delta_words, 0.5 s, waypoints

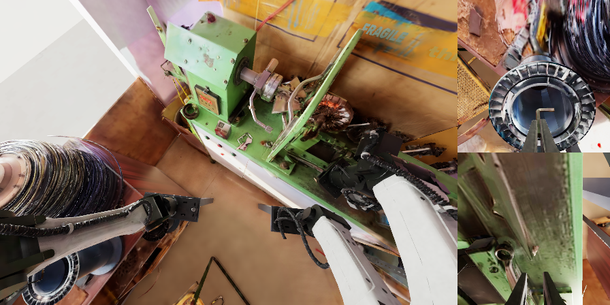R 291 522 58, 2 100 9, -75 7 -66, 17. L -546 428 -219, -20 98 -2, -12 0 99, 4. Camera 666, -5 96 29, 100 5 0

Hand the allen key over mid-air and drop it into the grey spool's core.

R right 0 tipaway 0 close 1 L right 11 down 23 ccw 2 tipright 2 close 4
